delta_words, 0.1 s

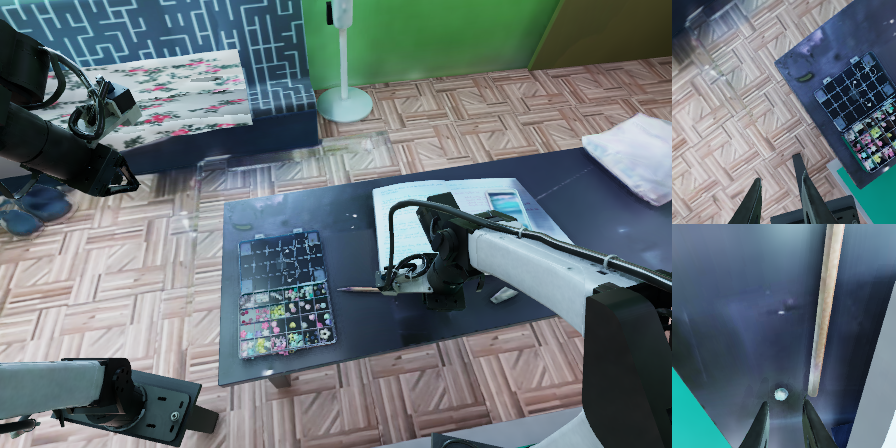R 184 646 253, -1 100 4, 2 -4 100, 21. L -320 410 344, 18 92 35, 90 -1 -44, 26. Camera 674, 0 84 55, 100 0 0

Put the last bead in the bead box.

R right 3 down 16 near 6 tipnear 3 tipright 1 open 1 L right 0 tipaway 0 open 1
